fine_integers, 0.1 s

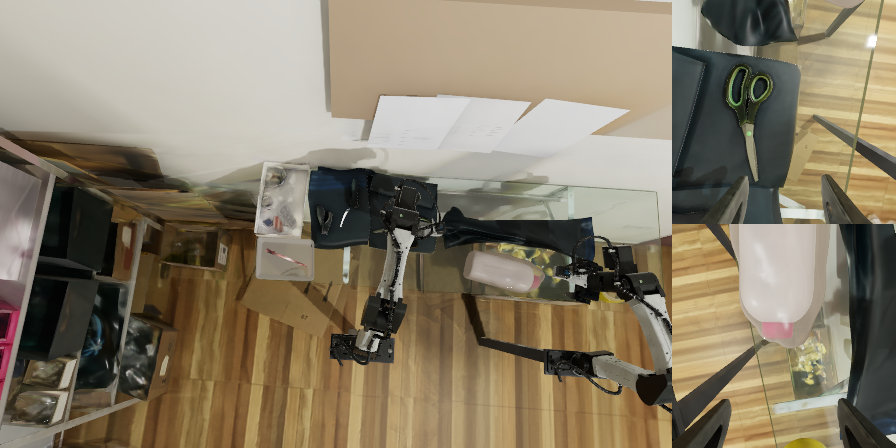R 254 -251 157, 6 34 -94, 98 -18 0, 78. L 356 236 167, -2 -31 -95, -99 -11 5, 53. Camera 124 442 1499, 19 2 -98, 7 -100 0
25415,-25087,15665,-22209,-18514,-3871,7779,35568,23596,16689,21596,-19104,2836,5255

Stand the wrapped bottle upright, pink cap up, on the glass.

25387,-25055,15454,-22264,-18484,-3841,7668,35597,23591,16691,21598,-19110,2852,5354
